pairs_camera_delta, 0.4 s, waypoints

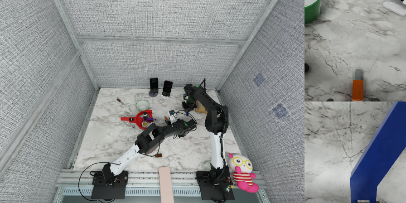R 274 77 999, -2 61 79, 99 -7 8, 18. L 122 137 954, -39 -32 86, 90 -32 29, 37. Camera 882, 2 -62 -79

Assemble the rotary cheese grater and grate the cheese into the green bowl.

R: position x=+0 y=+0 z=+0 grip=-18 | L: position x=-2 y=+3 z=+27 rotation rx=-0.5 ry=+1.3 rz=+0.9 grip=+1
